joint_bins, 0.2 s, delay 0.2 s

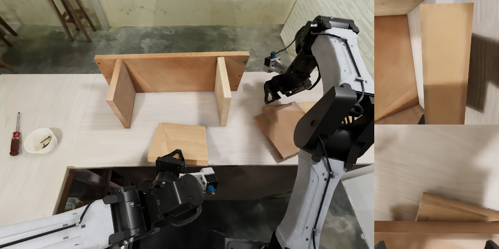R joints -9 145 141 -87 -2 -37, 478 -300 84, 1 3 -100, 47 -88 -3, 87. L joints -64 74 28 -3 -45 48, 233 23 97, 84 -11 -54, -54 3 -84, 21. Camera 75 -22 578, 48 5 -88, 9 -100 -1

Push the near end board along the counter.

128 127 122 134 128 128 235 128 128 128 128 128 128 0
